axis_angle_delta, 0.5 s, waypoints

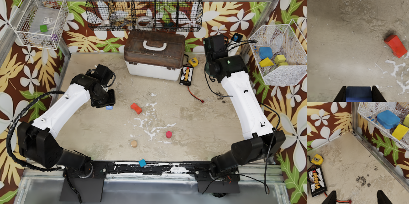R 382 -310 334, 63 -51 -59, -61 -79 3, 52. L 279 202 159, 21 -5 -98, 15 -99 8, 29. Camera -134 -34 925, 48 3 -87, 2 -100 -2

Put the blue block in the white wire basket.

right position: -9.5 14.5 -8.5; rotation: 0.12 0.13 0.98 26.8; gripper: 5.3
left position: 8.1 10.7 15.0; rotation: 0.22 -0.96 0.18 26.6; gripper: 0.0
